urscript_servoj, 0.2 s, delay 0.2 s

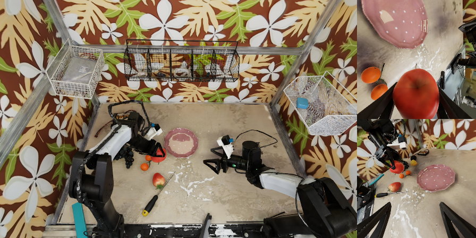R joints 17 82 27 29 -44 3, 293 -86 133, 39 86 -33, 79 -50 -36, 95. L joints -9 101 74 -58 39 15, 310 152 124, -6 -62 -78, -43 -69 58, 67. Camera -96 72 885, 63 -2 -78, -1 -100 1
servoj([0.3035, 1.4243, 0.4639, 0.5112, -0.7758, 0.0585]) # right
rq_move(3) # right
servoj([-0.1641, 1.7586, 1.2926, -1.0190, 0.6732, 0.2683]) # left
rq_move(78) # left

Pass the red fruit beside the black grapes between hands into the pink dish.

servoj([0.4635, 1.2169, 0.3044, 0.7632, -0.5074, -0.0625]) # right
rq_move(0) # right
servoj([-0.2804, 1.8628, 1.4009, -0.9469, 0.9369, 0.0317]) # left
rq_move(92) # left
